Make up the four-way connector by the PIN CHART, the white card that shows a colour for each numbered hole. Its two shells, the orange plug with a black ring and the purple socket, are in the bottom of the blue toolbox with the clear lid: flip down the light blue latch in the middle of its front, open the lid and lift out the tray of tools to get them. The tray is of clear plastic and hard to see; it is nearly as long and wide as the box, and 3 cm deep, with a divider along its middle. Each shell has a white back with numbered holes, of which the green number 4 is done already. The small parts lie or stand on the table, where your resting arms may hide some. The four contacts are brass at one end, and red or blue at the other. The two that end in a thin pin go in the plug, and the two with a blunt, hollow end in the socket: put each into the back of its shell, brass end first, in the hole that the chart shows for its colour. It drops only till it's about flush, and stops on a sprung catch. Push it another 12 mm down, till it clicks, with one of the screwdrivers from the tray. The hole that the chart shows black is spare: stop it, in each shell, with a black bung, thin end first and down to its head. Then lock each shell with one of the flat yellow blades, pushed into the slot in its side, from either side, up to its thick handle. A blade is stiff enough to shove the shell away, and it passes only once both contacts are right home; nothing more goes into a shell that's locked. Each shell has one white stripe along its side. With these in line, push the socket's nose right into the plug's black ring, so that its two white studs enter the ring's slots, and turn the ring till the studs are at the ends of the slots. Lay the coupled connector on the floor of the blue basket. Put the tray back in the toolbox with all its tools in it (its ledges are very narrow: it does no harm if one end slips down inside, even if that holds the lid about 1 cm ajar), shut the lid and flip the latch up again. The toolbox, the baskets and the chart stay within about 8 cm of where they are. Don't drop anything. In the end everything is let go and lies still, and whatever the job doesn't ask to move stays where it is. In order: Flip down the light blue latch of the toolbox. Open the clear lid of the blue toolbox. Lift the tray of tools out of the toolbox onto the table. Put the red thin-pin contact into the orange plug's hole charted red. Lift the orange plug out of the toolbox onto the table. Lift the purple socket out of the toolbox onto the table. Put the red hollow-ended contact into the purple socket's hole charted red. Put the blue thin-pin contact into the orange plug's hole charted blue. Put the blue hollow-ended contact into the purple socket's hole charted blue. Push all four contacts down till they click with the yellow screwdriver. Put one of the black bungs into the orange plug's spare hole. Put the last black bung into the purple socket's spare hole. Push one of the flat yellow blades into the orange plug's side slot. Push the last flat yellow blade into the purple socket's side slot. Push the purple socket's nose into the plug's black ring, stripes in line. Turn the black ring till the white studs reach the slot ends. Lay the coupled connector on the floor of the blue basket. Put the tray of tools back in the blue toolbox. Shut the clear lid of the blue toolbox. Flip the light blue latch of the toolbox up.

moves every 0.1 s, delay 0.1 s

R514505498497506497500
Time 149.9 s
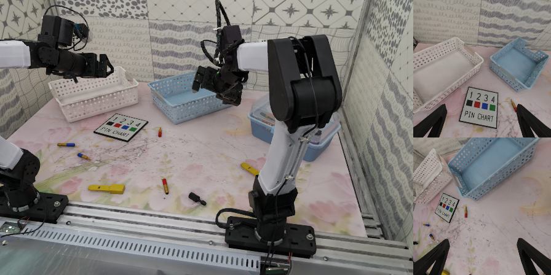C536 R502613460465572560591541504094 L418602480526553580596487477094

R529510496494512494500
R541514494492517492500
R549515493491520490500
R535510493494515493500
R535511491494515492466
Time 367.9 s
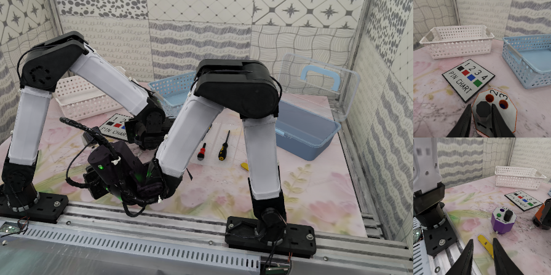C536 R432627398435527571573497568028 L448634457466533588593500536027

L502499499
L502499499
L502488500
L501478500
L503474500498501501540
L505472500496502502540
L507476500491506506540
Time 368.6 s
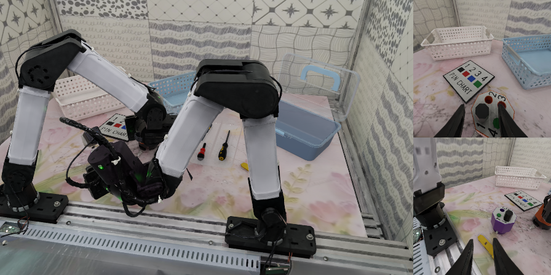C536 R432627398435527571573497568028 L449631457466534588593501536055

L507482500486509510520
L508486500483512512510
L512487500481513512500
L514489502480514512500
L516489502480515511500
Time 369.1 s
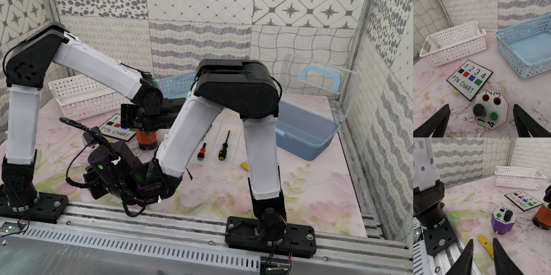C536 R432627398435527571573497568028 L453626457470547583595522521085

L515491501480517512500
L514490501480517511500
L512491502480518511500
L511491503480518510500
L509492503480519510500
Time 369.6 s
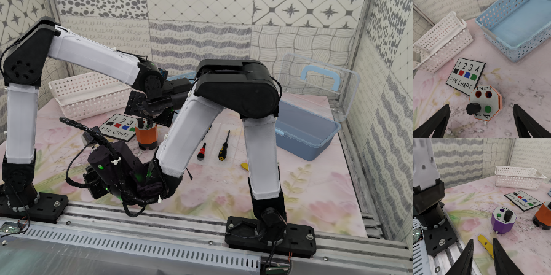C536 R432627398435527571573497568028 L457626457476563574592540495085

L508492503481520510500
L508493503481520509500
L507493503481521509500
L507493504481521508500
L506495504481521508500
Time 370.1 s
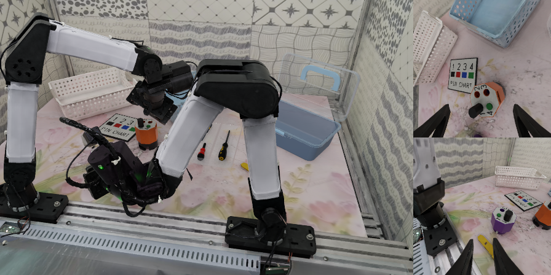C536 R432627398435527571573497568028 L458626459481576562582547468085

R511502509499499498500 L506497502484520507500
R523504519497497497500 L505500501485518506500
R532504526496496495500 L505504500487516506500
R525503522497496496500 L505504501490512504500
R522505517497494495520 L505504502491512503500
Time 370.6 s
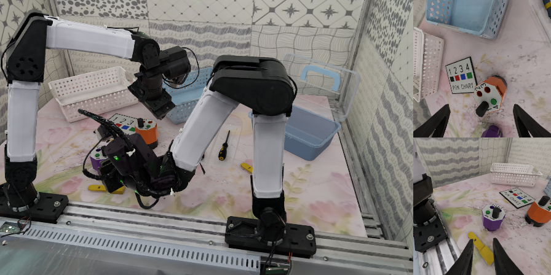C536 R440627404436530570573498568028 L458625460485585550568545443085

R525511515497492494520 L505503503490512503500
R532512520496492493511 L505502504489513503500
R525508516497494494500 L506502504492510502500
R522508512497493495500 L505503502492511502500
R525511511496492494500 L504504501491512503500
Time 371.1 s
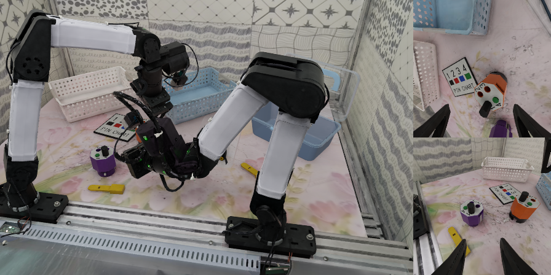C536 R452627413434536566570498571047 L458626460486590541556541428085

R534515516496492493500 L504503503490513503500
R526511512497493494500 L504502503492510502500
R524512508497491494500 L503503502491510502500
R526514506496491494500 L502504500491512502500
R535516511496492494500 L502504501490513503500
